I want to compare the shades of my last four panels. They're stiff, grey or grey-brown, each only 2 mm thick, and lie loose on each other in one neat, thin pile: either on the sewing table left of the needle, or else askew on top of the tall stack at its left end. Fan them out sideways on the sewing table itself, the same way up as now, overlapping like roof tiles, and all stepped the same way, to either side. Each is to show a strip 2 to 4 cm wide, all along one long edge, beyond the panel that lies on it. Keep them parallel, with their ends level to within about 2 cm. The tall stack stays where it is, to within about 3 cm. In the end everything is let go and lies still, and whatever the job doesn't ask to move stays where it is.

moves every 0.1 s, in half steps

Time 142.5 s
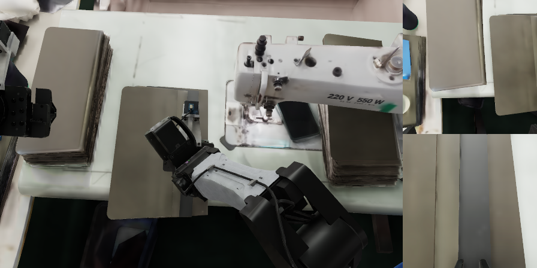C566 R496704332497581558600507496014 L435631318504588547600500491091

R498510488
R498510488
R501506490
R506504494
R508498498494498501496
R509492500494498501500
R508480498496496500500
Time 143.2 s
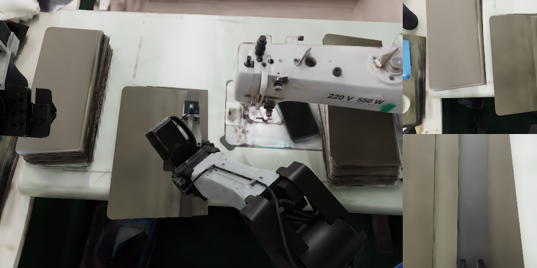C566 R496704332497582558600506496011 L435631318504588547600500491091

R503466496496496502500
R502452495
R501438497
R492430493
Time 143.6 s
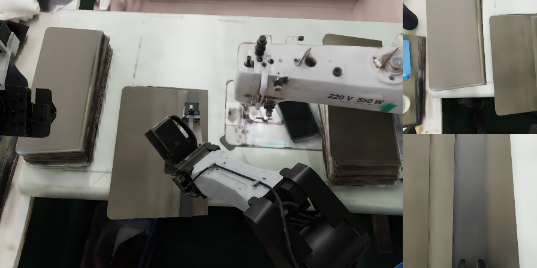C566 R498704329499586552600503497011 L435631318504588547600500491091

R483424493508500507500
R472422495515500510490
R460420494518502513490
R465424508519504515500
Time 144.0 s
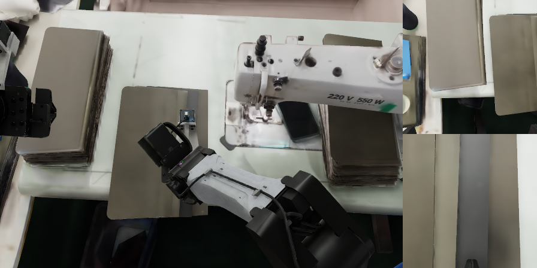C566 R496703322499588547600501499000 L435631318504588547600500491091

R471432514521506514500
R475438521521506514500
R476438522524506514500
R478444526524506514500
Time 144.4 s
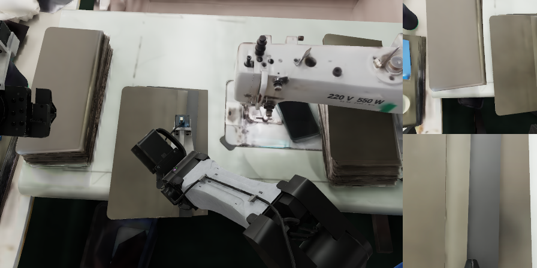C566 R493703320499589547600502499000 L435631318504588547600500491091

R482450530525506512500
R486454533525506512500
R489460534525506512500
R489466534522506511500
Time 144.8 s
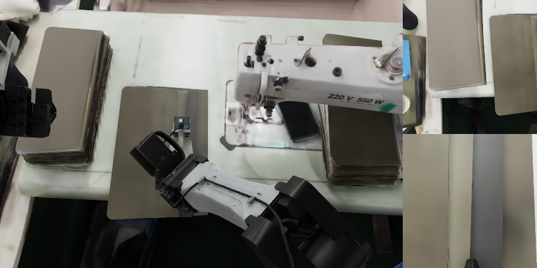C566 R493704319498588547600503499000 L435631318504588547600500491091

R489464534522506511500
R487462534522504511500
R489464534521504509500
R490462533521504509500
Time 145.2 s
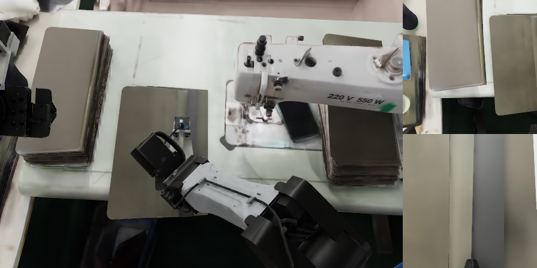C566 R493704320498588548600504498000 L435631318504588547600500491091

R489462531520504507500
R491462530520504507500
R490464528517504507500
R492468523513502507500
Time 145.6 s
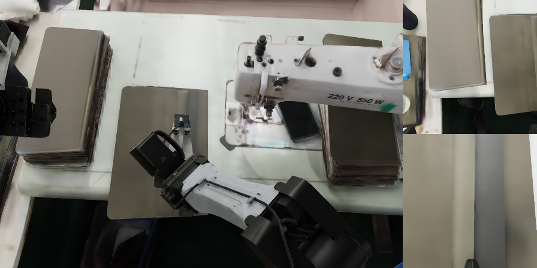C566 R492703322497585552600505497000 L435631318504588547600500491091

R494472515510502506500
R494476510507502505500
R497482506505500504500
R499492503
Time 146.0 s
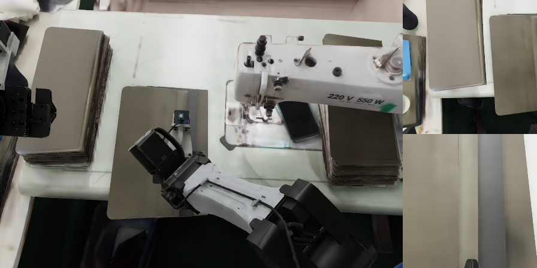C566 R491699324496583556600507497000 L435631318504588547600500491091

hold
hold
R501504497
R499504498
R499502498
R498502496
R499502498
R499502498
hold
R498502496
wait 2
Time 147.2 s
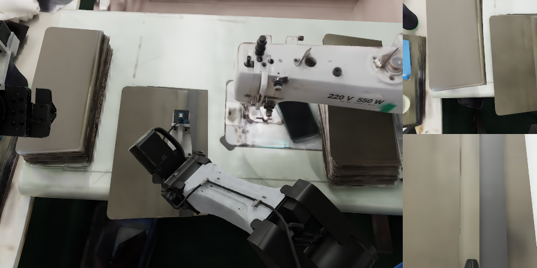C566 R491699324495583556600508497000 L435631318504588547600500491091

hold
R500506500
R500512500
R500516500
R500520500
R500524500
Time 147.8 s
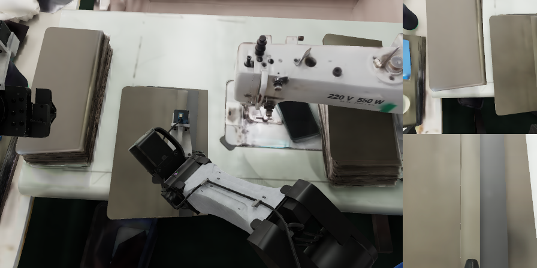C566 R491699324495583556600508497000 L435631318504588547600500491091

R502528499
R502532499
R502534499
R501536497
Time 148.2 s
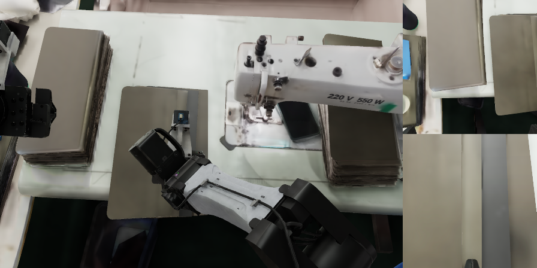C566 R491700324494582557600509497000 L435631318504588547600500491091

R503536496
R504538495
R504536498
R504534498
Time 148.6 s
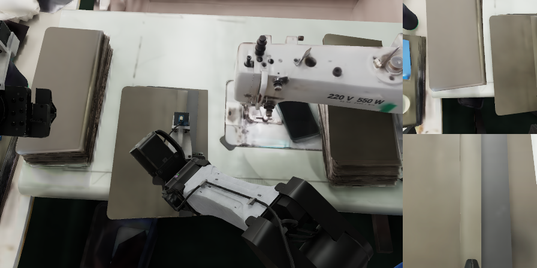C566 R491702324494582556600509497000 L435631318504588547600500491091

R504530498
R503526496
R504526495
R504526495
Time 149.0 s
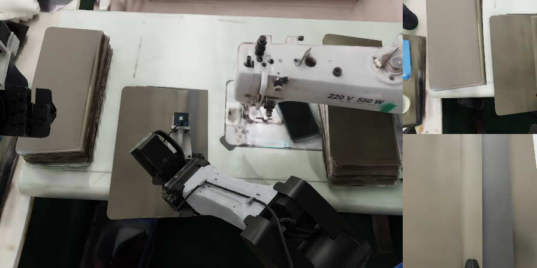C566 R491702324494582557600509497000 L435631318504588547600500491091

R505526497
R505522497
R502514499
R503512496
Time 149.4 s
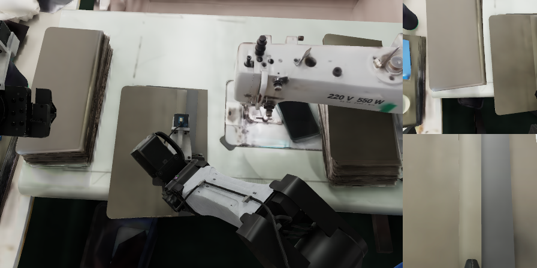C566 R490704324494582557600509497000 L435631318504588547600500491091

R504512495
R508512493
R507512492
R507512492
R502512492495500496514
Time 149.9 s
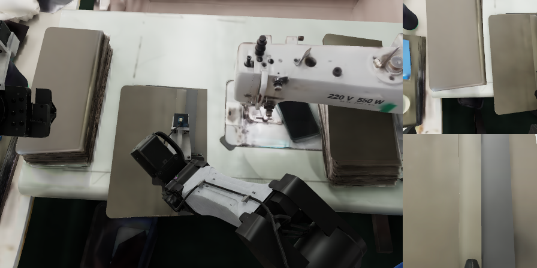C566 R490704325494582557599510497002 L435631318504588547600500491091

R499512489495500496506
R497512490494500494506
R499510489494500494500
R494510489494500494507
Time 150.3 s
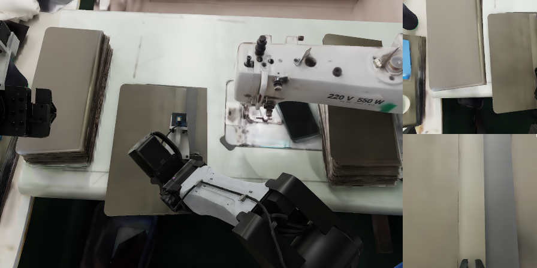C566 R489704325494581559600509497008 L435631318504588547600500491091

R495510487493500492505
R495510487492500493507
R495510487493500495505
R497510486491500496505
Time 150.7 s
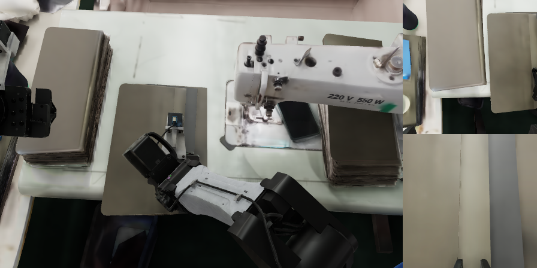C566 R488704325496580559600507498016 L435631318504588547600500491091

R498510488492500498500
R500510487492502498500
R500510487492502498500
R500510487492502498500
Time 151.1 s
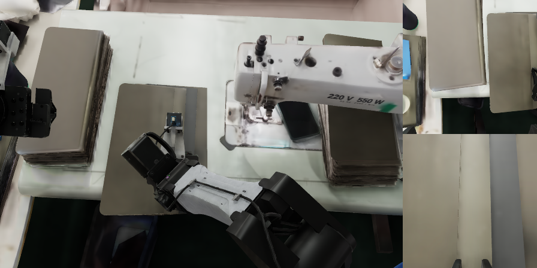C566 R488704325497581559600506497018 L435631318504588547600500491091

R500510487493500499500
R500510487493500499500
R500510487493500499500
R500510487493500499500
R500510487493500499500
R500510487493500499500
R500510487493500499500
R501508490493500499500
R506504494493500499500
R508498498493500499495
R509494500493500499495
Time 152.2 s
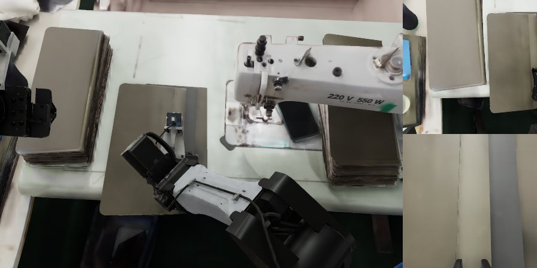C566 R488704325497581559600505497015 L435631318504588547600500491091

R505480497493500499500
R503466496494500501500
R503442496494498501500
R501418497
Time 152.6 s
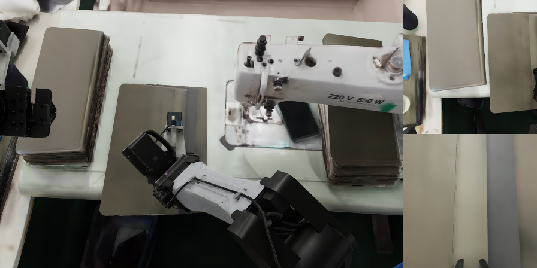C566 R490704324499584555600502497014 L435631318504588547600500491091

R498376501
R493336508505500509500
R491352512510500510518
R503350496509502509518
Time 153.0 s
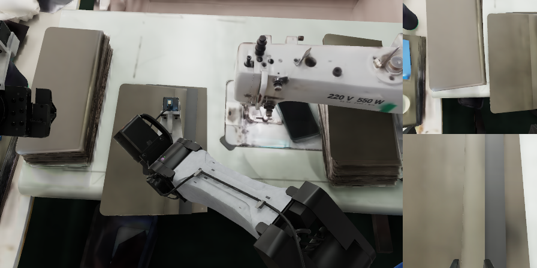C566 R488689324498584554600503498026 L435631318504588547600500491091

R516358475505502502510
R524348457504502498531
R527332449508502498531
R524366457510502501540
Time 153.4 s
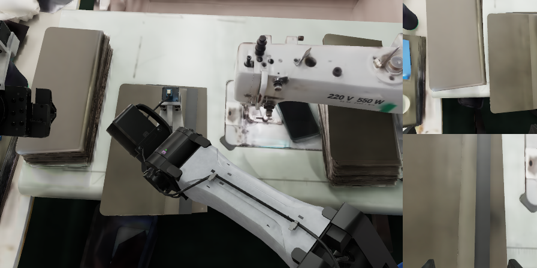C566 R490673319500585552600501500066 L435631318504588547600500491091

R532372450508504498534
R540376444507506496523
R532392458510508497506
R524408473513506502500
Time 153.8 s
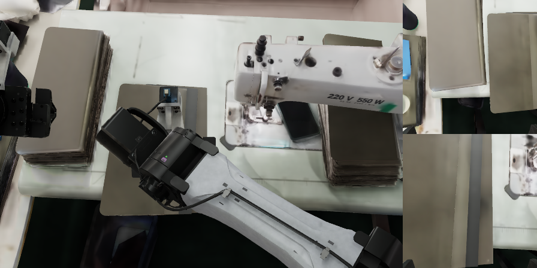C566 R493662312503586551600497501094 L435631318504588547600500491091

R524436489512508505500
R520450498512508505500
R513450502513508507500
R509448504514506508500
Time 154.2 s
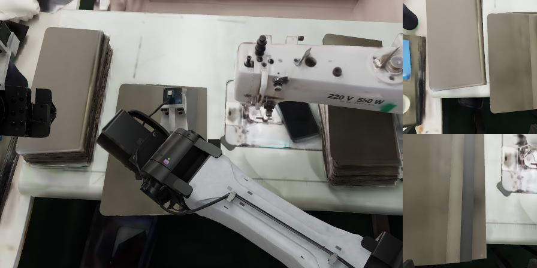C566 R495660311505586551600494499094 L435631318504588547600500491091

R505450504512504509500
R502460504509502509500
R501480502505502504500
hold
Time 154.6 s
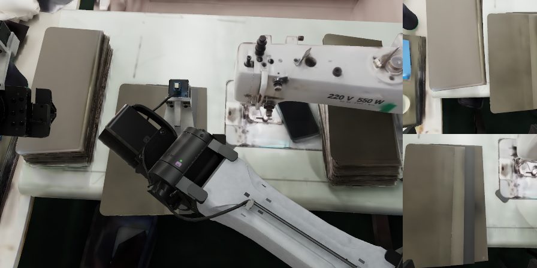C566 R496654311503583556600499497094 L435631318504588547600500491091

R497508499
R497508499
R496508500
R496508502
R496508502
R496508502
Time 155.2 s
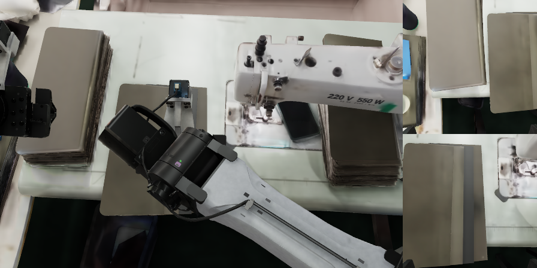C566 R496654311503583556600499496094 L435631318504588547600500491091

R496506502
R498504501
hold
hold
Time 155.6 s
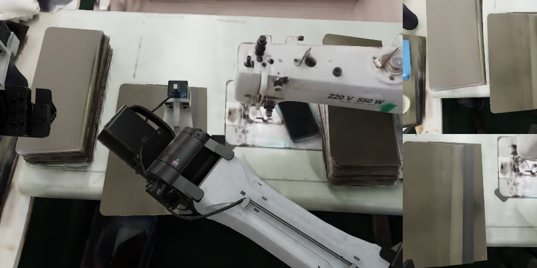C566 R496655311504583555600498496094 L435631318504588547600500491091

hold
hold
hold
hold
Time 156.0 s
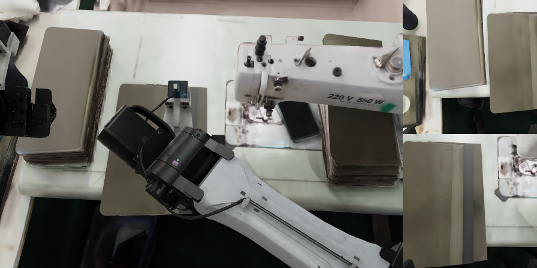C566 R496655311504583555600498496094 L435631318504588547600500491091

hold
hold
hold
hold
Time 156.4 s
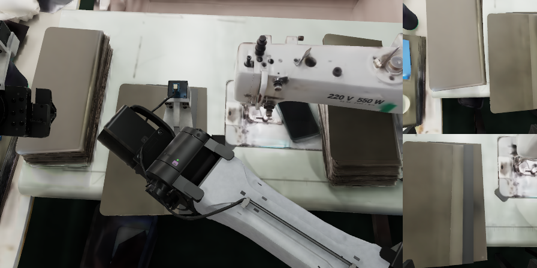C566 R496655311504583555600498496094 L435631318504588547600500491091

hold
hold
hold
hold
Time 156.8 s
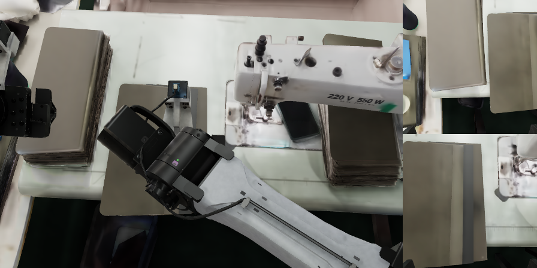C566 R496655311504583555600498496094 L435631318504588547600500491091

done
